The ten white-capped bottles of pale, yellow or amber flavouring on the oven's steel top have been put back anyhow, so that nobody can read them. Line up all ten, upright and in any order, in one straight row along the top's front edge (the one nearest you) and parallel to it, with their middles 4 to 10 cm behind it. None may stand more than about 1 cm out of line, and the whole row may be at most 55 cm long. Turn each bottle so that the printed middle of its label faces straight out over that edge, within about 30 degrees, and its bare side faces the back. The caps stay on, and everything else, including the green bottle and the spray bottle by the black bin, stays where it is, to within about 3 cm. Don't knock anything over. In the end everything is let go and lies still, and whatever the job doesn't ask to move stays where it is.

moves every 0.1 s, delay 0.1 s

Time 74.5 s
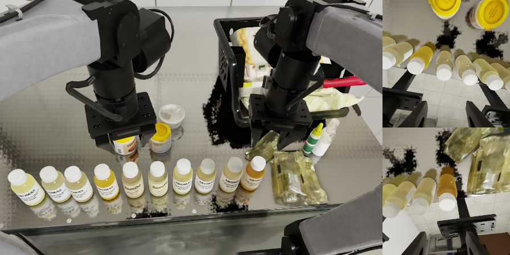C550 R544608328499599487600500490048 L477604321501600501594499533047

R499498499 L498505497
R499498500 L499505498
L499505499
L499505499
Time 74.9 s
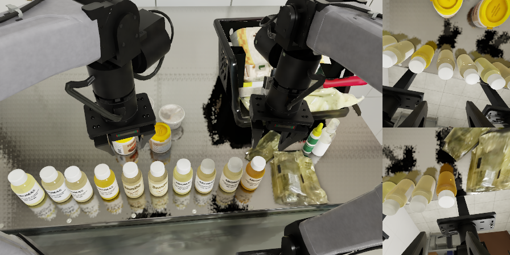C550 R544607327499599486600500490048 L477604321501600500594499533047

L499505499
L499505499
L499504499
L500503500
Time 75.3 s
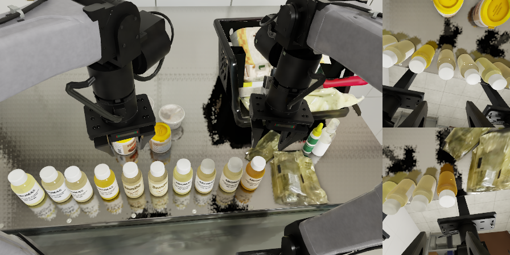C550 R544607327499599486600500490048 L476605321500600499594500533047

hold
hold
hold
hold
